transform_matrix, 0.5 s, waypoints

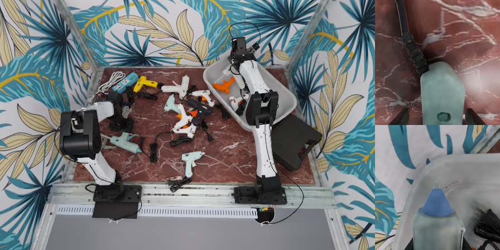R 663 -255 132, 70 -20 -68, -62 -65 -44, 40. L 307 319 18, 10 -3 -99, -13 -99 1, 57. Camera -167 -9 928, 49 2 -87, 2 -100 -2
right matrix: 0.357 -0.616 0.703 0.663 -0.731 -0.652 -0.201 -0.255 0.582 -0.442 -0.683 0.132; gripper: 0.040
left matrix: 0.986 -0.133 0.097 0.307 -0.131 -0.991 -0.025 0.319 0.099 0.012 -0.995 0.018; gripper: 0.057

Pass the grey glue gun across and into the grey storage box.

right matrix: 0.352 -0.612 0.708 0.668 -0.739 -0.647 -0.191 -0.250 0.575 -0.456 -0.679 0.121; gripper: 0.000
left matrix: 0.987 -0.131 0.089 0.305 -0.130 -0.991 -0.018 0.316 0.091 0.007 -0.996 0.016
